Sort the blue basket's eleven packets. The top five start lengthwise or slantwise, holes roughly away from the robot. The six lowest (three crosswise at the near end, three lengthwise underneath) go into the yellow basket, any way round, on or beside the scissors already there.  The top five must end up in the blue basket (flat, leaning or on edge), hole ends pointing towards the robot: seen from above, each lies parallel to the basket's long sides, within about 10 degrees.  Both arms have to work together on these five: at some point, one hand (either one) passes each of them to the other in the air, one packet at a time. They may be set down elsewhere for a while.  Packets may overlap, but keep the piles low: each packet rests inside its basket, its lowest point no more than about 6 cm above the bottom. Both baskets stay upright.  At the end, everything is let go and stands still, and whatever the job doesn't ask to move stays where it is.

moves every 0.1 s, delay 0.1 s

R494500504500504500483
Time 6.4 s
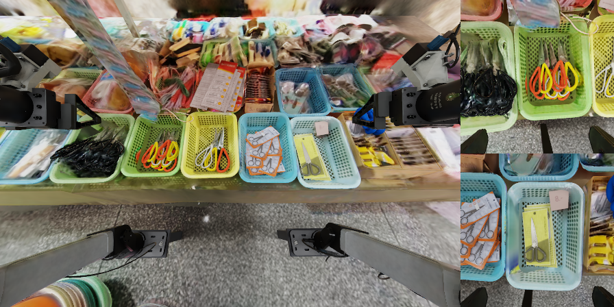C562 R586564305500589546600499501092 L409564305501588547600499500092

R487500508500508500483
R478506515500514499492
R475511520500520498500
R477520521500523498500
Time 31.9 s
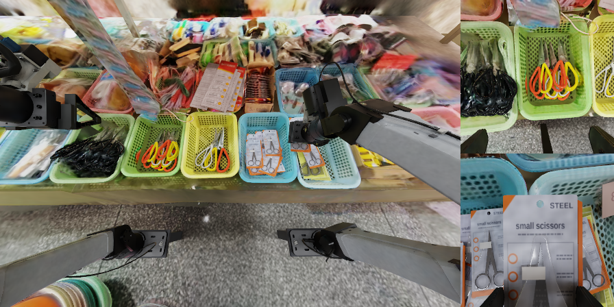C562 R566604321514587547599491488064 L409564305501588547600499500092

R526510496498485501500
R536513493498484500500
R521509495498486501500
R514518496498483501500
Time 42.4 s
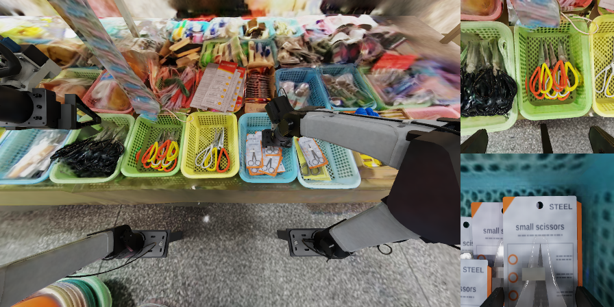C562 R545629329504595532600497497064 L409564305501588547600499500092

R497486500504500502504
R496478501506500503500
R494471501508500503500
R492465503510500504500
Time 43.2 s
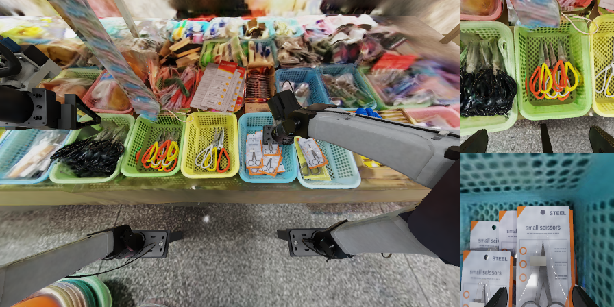C562 R542620329500592540600502496055 L409564305501588547600499500092

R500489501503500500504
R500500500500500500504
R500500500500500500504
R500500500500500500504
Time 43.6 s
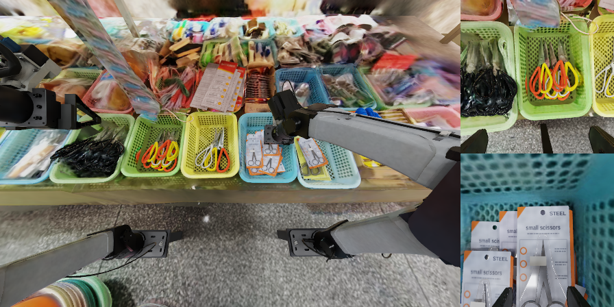C562 R542620329500592540600502496046 L409564305501588547600499500092

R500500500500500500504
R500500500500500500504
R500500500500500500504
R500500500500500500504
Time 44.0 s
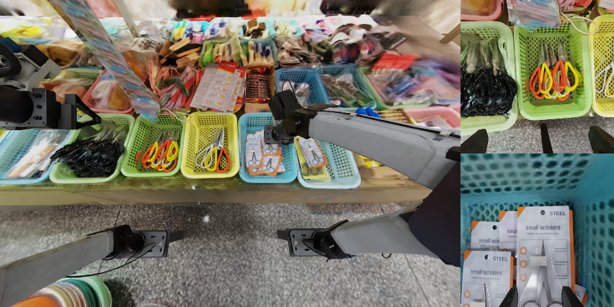C562 R542620329500592540600502496037 L409564305501588547600499500092

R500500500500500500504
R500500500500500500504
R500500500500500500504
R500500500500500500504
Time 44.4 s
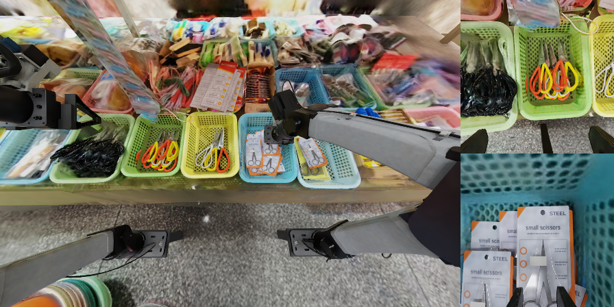C562 R542620329500592540600502496028 L409564305501588547600499500092

R500500500500500500504
R500500500500500500504
R500500500500500500504
R500500500500500500504
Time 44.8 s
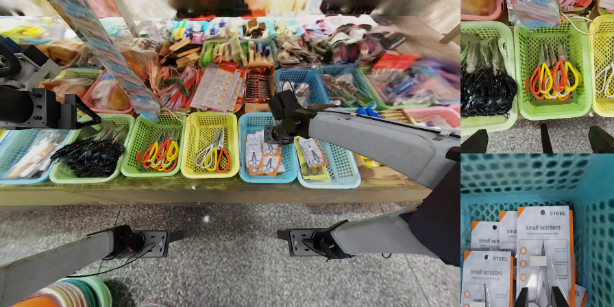C562 R542620329500592540600502496019 L409564305501588547600499500092

R500500500500500500504
R500500500500500500504
R500500500500500500504
R500500500500500500504
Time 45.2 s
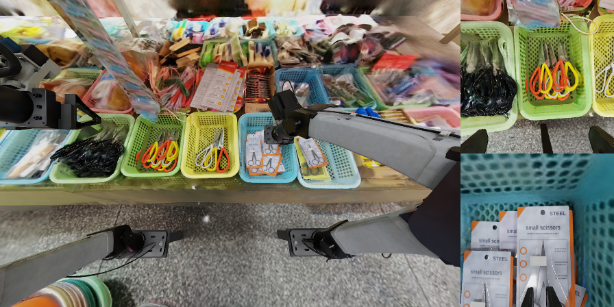C562 R542620329500592540600502496010 L409564305501588547600499500092

R500500500500500500504
R500500500500500500504
R500500500500500500504
R500500500500500500504
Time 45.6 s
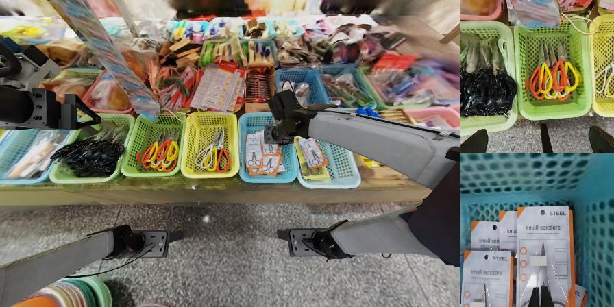C562 R542620329500592540600502496002 L409564305501588547600499500092

R500500500500500500504
hold
hold
R501492500497500499540
R502484500494500498540
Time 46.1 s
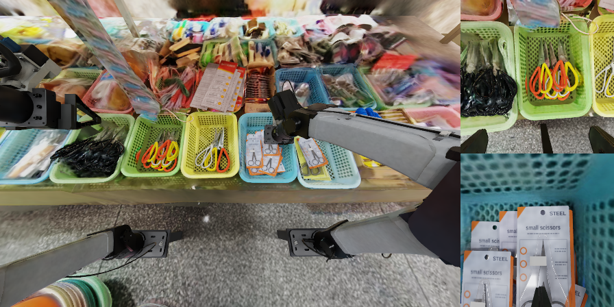C562 R543621327500592538600501496020 L409564305501588547600499500092

R500485505496500498540
R498491513500500500536
R500503508498500499525
R501507505497500499507
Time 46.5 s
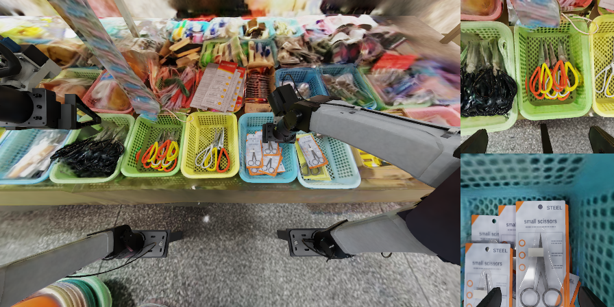C562 R543619327502594534600499497075 L409564305501588547600499500092

R500505506498500499500
R499503507
R499501507
R500499507
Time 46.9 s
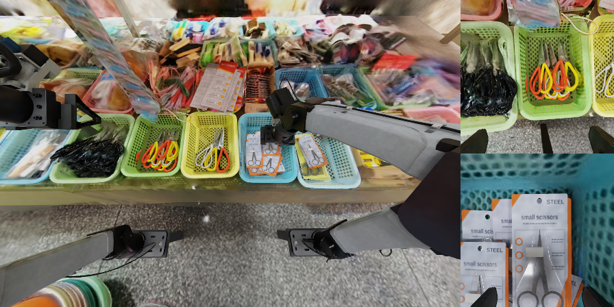C562 R543621327503595531600498497075 L409564305501588547600499500092

R500497508
R499497507
R499497507
R499497508
R499497507
R500498505
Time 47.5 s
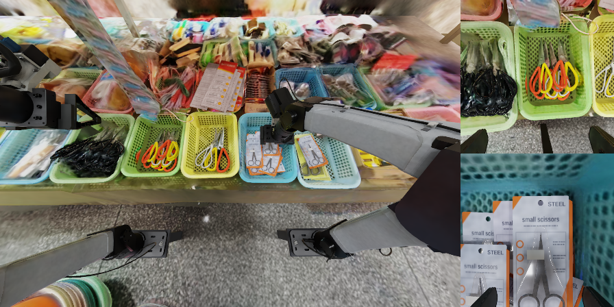C562 R542621328503595532600498497075 L409564305501588547600499500092

R501499502
hold
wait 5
R503506500
R505511501
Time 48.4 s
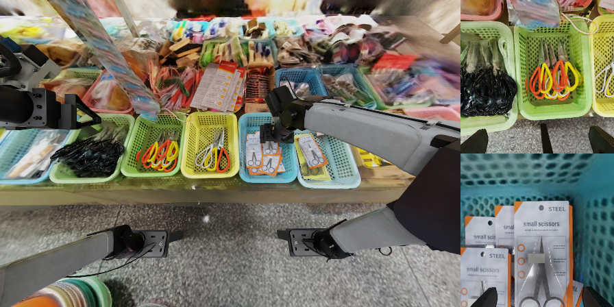C562 R543620329503595532600498497075 L409564305501588547600499500092

R505514501500500499500
R504518497
R503520493
R504520491497500498500
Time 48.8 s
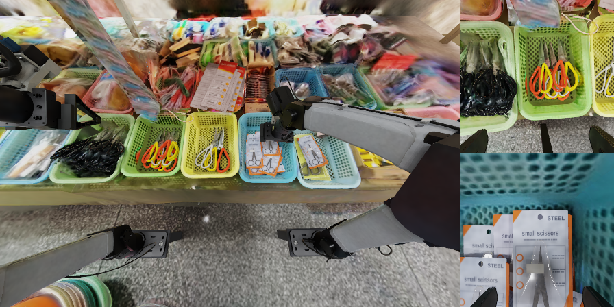C562 R543622331502594534600499497075 L409564305501588547600499500092

R504519492498500498500
R502518492
R501519491
R502516491498500498500
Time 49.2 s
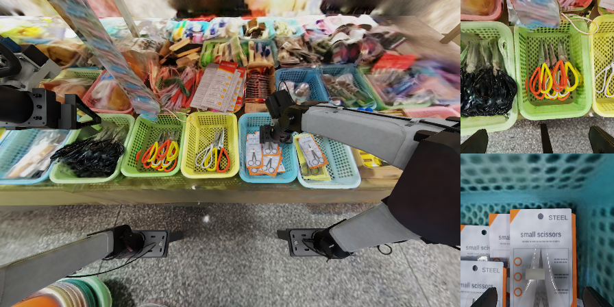C562 R543625331502594534600499497075 L409564305501588547600499500092

R502513491497500498500
R502510492
R502509492
R501508492
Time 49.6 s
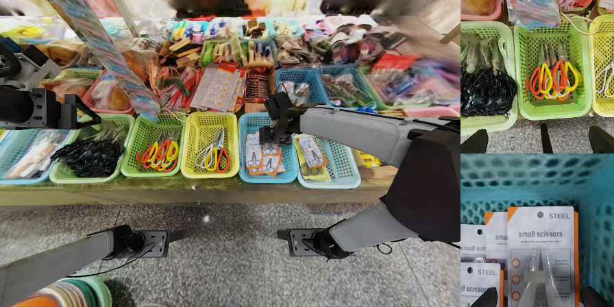C562 R543627331503594533600498497075 L409564305501588547600499500092

R501508492
R502508493
R502505496
R502502499
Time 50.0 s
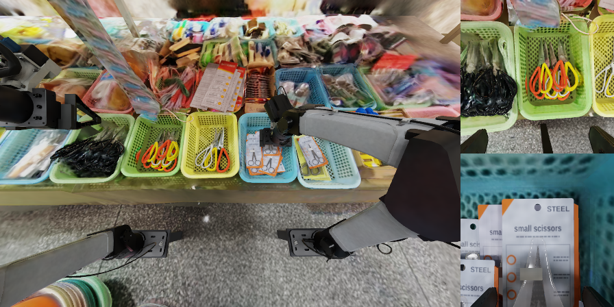C562 R544628329503595531600497497075 L409564305501588547600499500092

hold
hold
hold
hold
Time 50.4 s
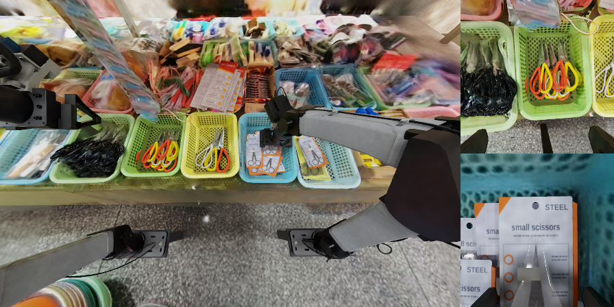C562 R544629329504595532600497496075 L409564305501588547600499500092

R500500500501500500494
R500500500501500500494
R500500499500500500488
R499498500500500500488
R499498500500500500488
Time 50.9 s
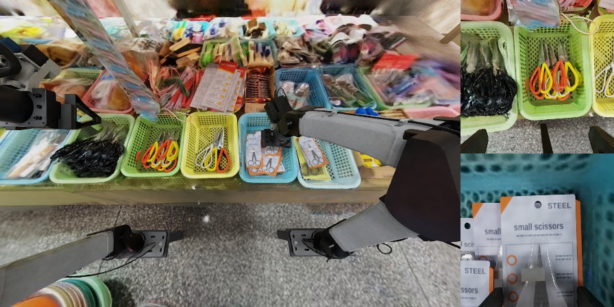C562 R544629329504595532600497496064 L409564305501588547600499500092

R499498500500500500488
R499498500500500500494
R499498500500500500494
R498492501502500501494
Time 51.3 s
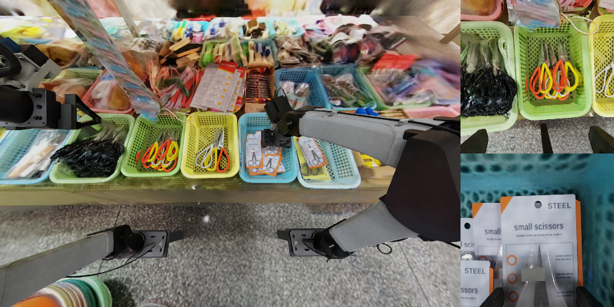C562 R544629329504595532600497496064 L409564305501588547600499500092

R496485501504500502504
R494478501507500502500
R493470502509500503500
R493465502510500504500
R494466501510500504500
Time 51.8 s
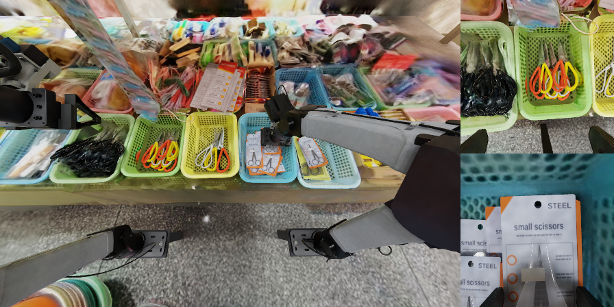C562 R543623329502593537600499496064 L409564305501588547600499500092

R495476500507500503500
R497485499504500502500
R498492499
R499493499
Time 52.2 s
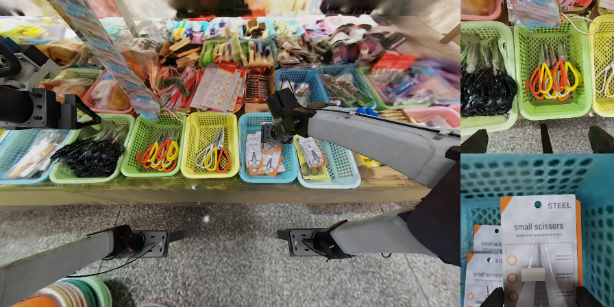C562 R542619330501591541600501496064 L409564305501588547600499500092

R499493499
R499493499
R499493499
R499495499
R500498499
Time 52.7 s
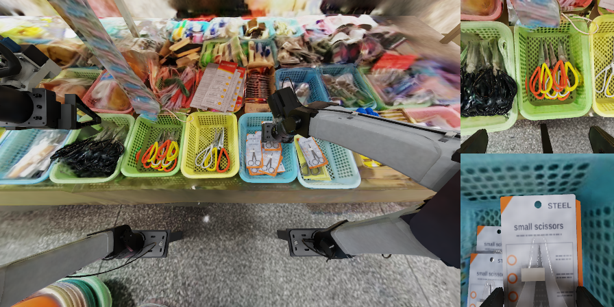C562 R541617330500590543600502496064 L409564305501588547600499500092

hold
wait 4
R506493498500498499500
R513487497501496498500
R523476496502492497500
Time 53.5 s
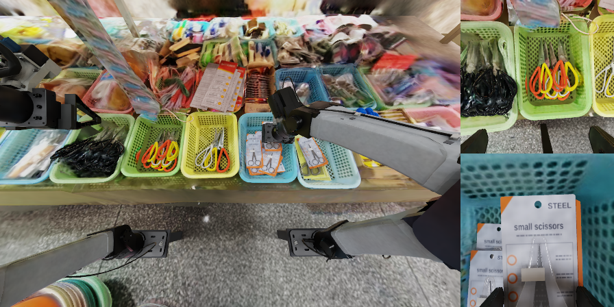C562 R542616328500591542600501497064 L409564305501588547600499500092

R531470496503489497500
R538474496503488497500
R538480495502487497500
R534488493500487497500
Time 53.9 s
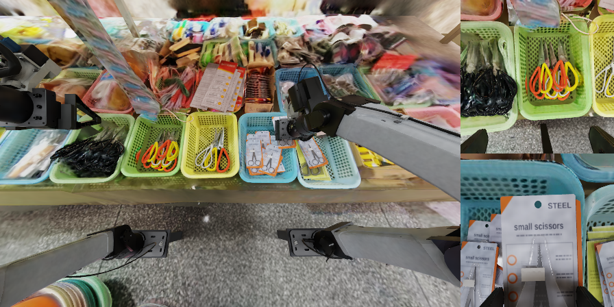C562 R555606326501589546600497504064 L409564305501588547600499500092

R534495492499487498500
R535499491500488499500
R535501491500489499500
R534505492500489499500
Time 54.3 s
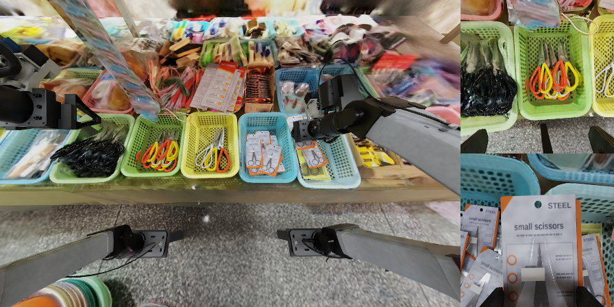C562 R569604323501589546599493510064 L409564305501588547600499500092

R534508493501488499500
R531510494501488500500
R526518496502487500500
R521525498503486500500
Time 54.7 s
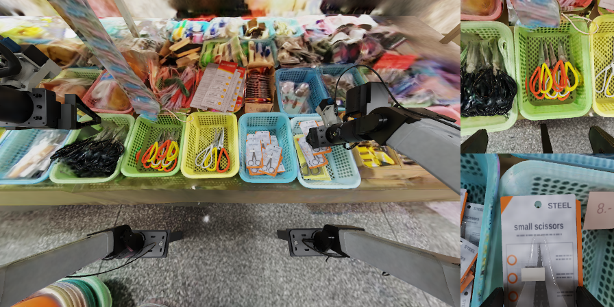C562 R581608320501589546598491515064 L409564305501588547600499500092

R518530497502486500500
R514531497502487500500
R510529500502488500500
R506528499500489501500
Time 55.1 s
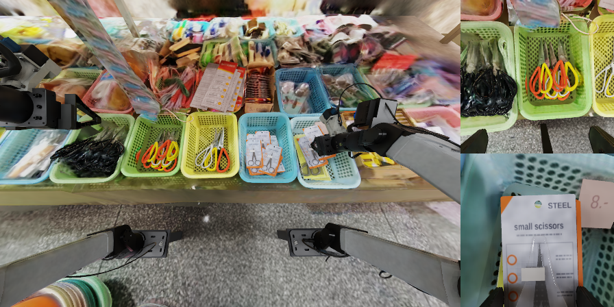C562 R588616319499587550596488524064 L409564305501588547600499500092

R504524500499491502500
R503521500499493502500
R503518501500494502500
R503518501500495502500
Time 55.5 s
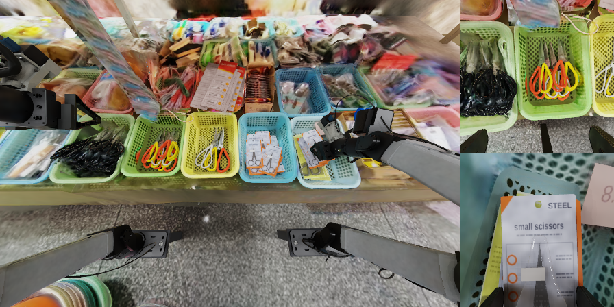C562 R590622318497587550595487529064 L409564305501588547600499500092

R503517500500495502500
R501514500499496503500
R500514501499496503500
R499514502499497503500
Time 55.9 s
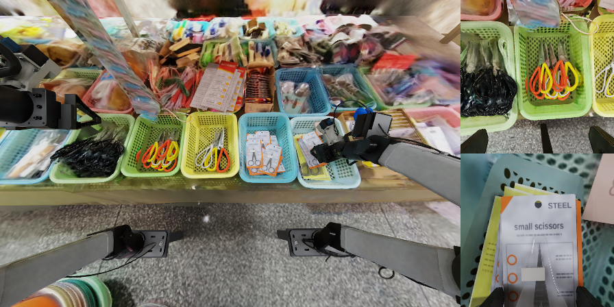C562 R591625318497587550594486531064 L409564305501588547600499500092

R499514502499498503500
R499513501499498503500
R499511501500498503500
R499509501499498503500
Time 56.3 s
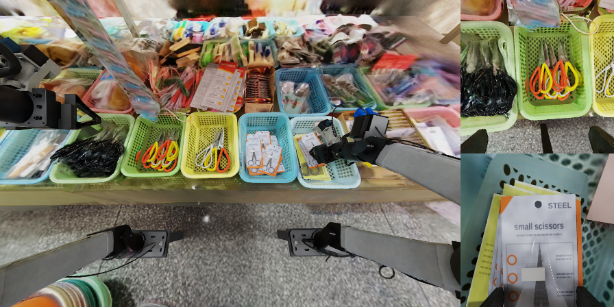C562 R591627318497587550594486532064 L409564305501588547600499500092

R499508501499498503500
R499507502499498503500
R499507502499498503500
R499507502499498503500
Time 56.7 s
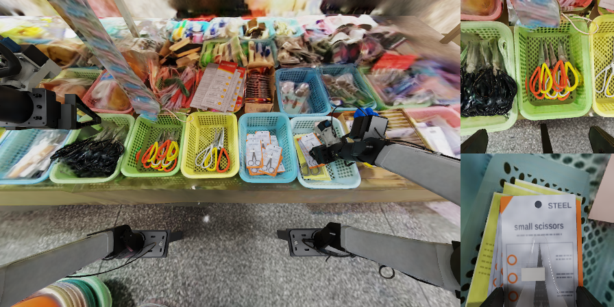C562 R591628318496587549594486532064 L409564305501588547600499500092

R500504502
R500501503
R500501502
R500501502
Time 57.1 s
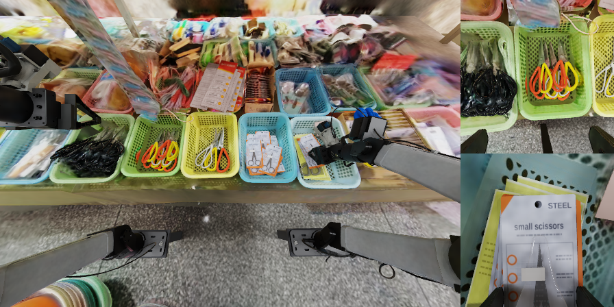C562 R590628318493587549594488533064 L409564305501588547600499500092

hold
hold
hold
R501500501500500500514
R501500501500500500512
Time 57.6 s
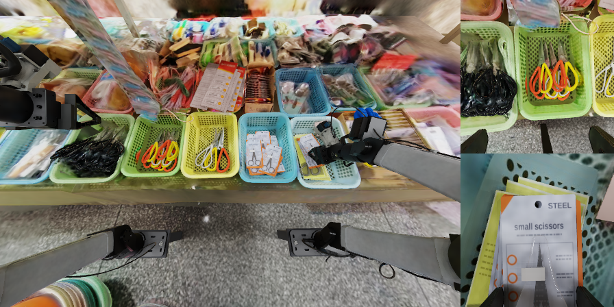C562 R590629318493587549593489534068 L409564305501588547600499500092

R501499501500501500507
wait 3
R500494500502501500500
R500489500504500499500
R500480500507500498500
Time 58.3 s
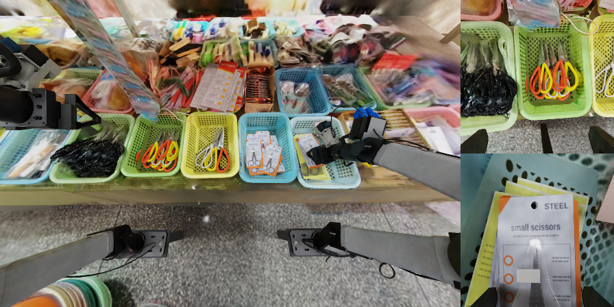C562 R590629318493587549594489534075 L409564305501588547600499500092

R500471500510500498500
R489464497507504498500
R477464492501507499500
R465458491497511499500
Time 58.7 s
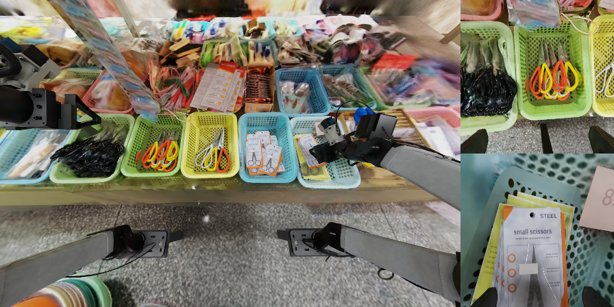C562 R587621316494586551594487533075 L409564305501588547600499500092

R461448497497515498500
R464451500501516498500
R468462500503517498500
R470473495501517498500
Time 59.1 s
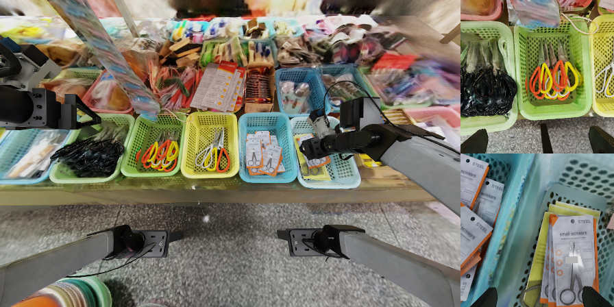C562 R571610314498589545595488528075 L409564305501588547600499500092

R482480497502514498500
R481483499504512499500
R475489496502511499500
R465491494501509499500
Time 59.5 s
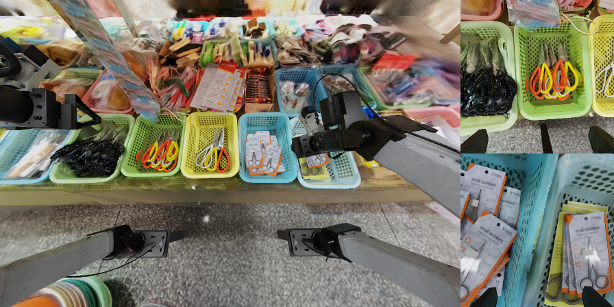C562 R561607311502590543597488521075 L409564305501588547600499500092

R477491498503509499500
R478492498503510499500
R473492496502510499500
R464493495502509500500
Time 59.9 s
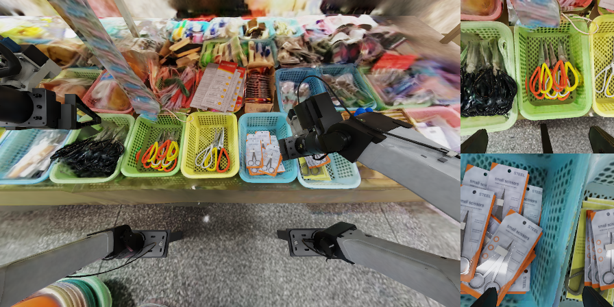C562 R550607309504591541598487518075 L409564305501588547600499500092

R476493498503509500500
R478498498502510500500
R474503497501511500500
R466508495500511500500
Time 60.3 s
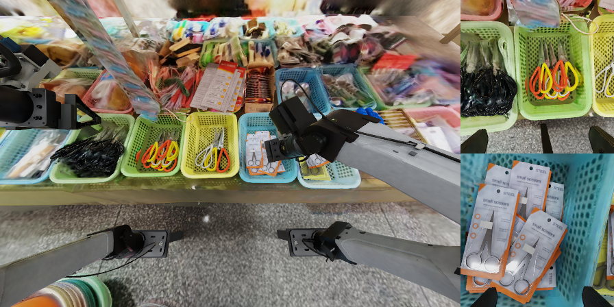C562 R540608307506592538598488514075 L409564305501588547600499500092

R477504497501510500500
R483505499502510501500
R486506501502510501500
R484509500501509501500
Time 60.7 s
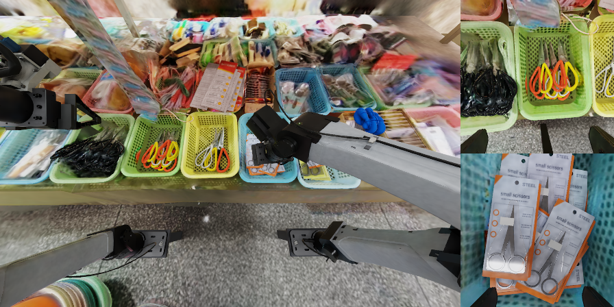C562 R532613305509594534599488507075 L409564305501588547600499500092

R485508500502508501500
R488503502503506501500
R489500503504505501500
R490500504504505501500
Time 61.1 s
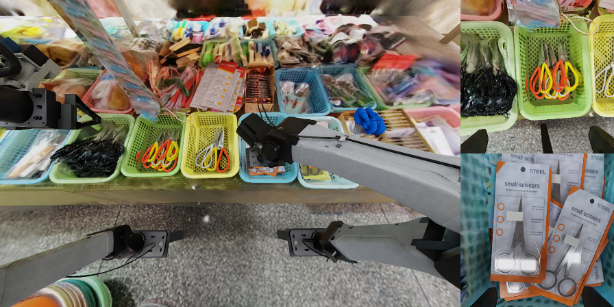C562 R529618303511595530599488502075 L409564305501588547600499500092

R491500504504504501500
R491499504503504501500
R491499504503503501500
R490499503503503501500
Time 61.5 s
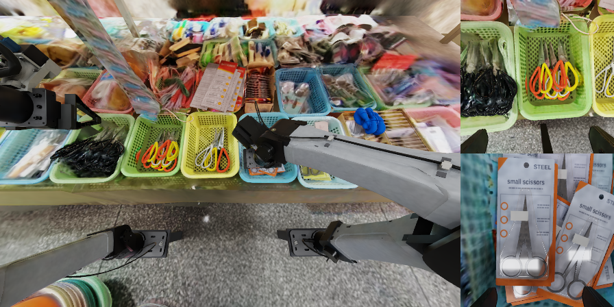C562 R527620303511595529599488499075 L409564305501588547600499500092

R492499502503503501500
R493497503504502501500
R494495504504502501500
R495494504504501501500
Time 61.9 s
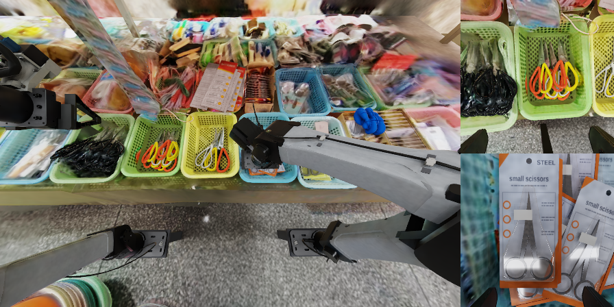C562 R526621303512595529599488497075 L409564305501588547600499500092

R496494504504501501500
R496494504504500501500
R496494504504500501500
R498494503503500500500
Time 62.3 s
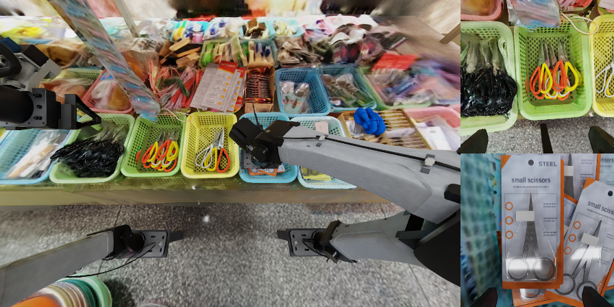C562 R525621303511595529599489497075 L409564305501588547600499500092

R499495503
R500495503
R500497501
R500498500
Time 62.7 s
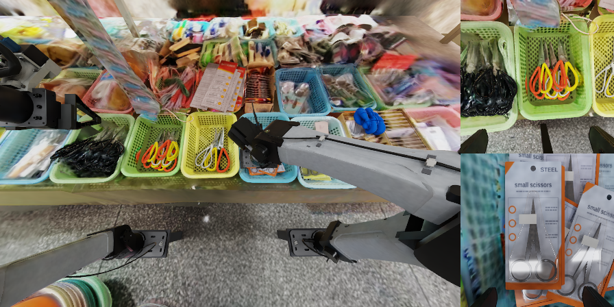C562 R525620304512594531599489497075 L409564305501588547600499500092

hold
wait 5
R499505501
R497510502
R498513502
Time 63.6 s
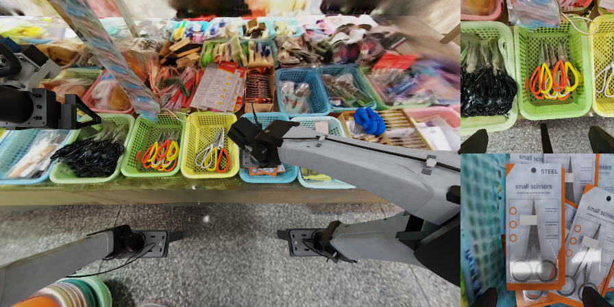C562 R524620305510594533599490497075 L409564305501588547600499500092

R501517499
R503521497497501498500
R505524494496501497500
R508527492495501496500
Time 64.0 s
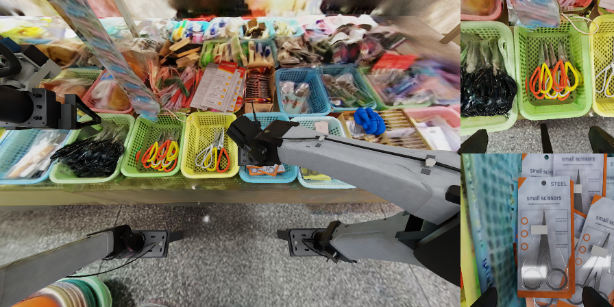C562 R522620307507593536600494496075 L409564305501588547600499500092

R510528491494500495500
R510527490494500495500
R510524491495500496500
R509522491495500496500
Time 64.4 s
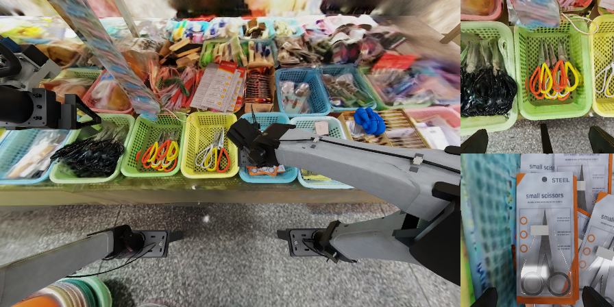C562 R522623307508593535600493496075 L409564305501588547600499500092

R509520491495500496500
R508518492495500496500
R508518492495500496500
R508518492495500496500
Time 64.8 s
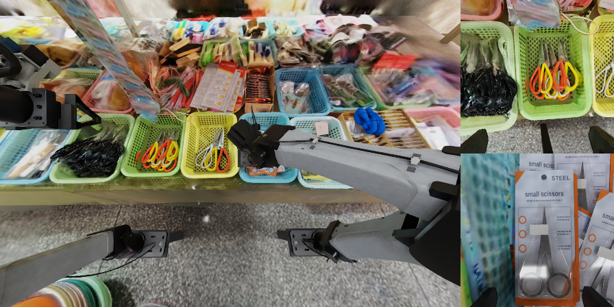C562 R523624306508593535600493496075 L409564305501588547600499500092

R507515493496500497500
R504509496497500498500
R502504499
hold
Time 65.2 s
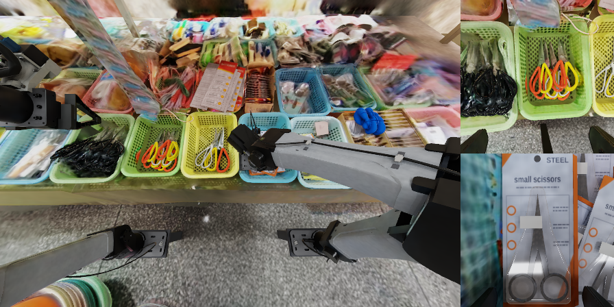C562 R524628305511594532599489496075 L409564305501588547600499500092

hold
hold
hold
R499500499500500500494
R499500499500500500494
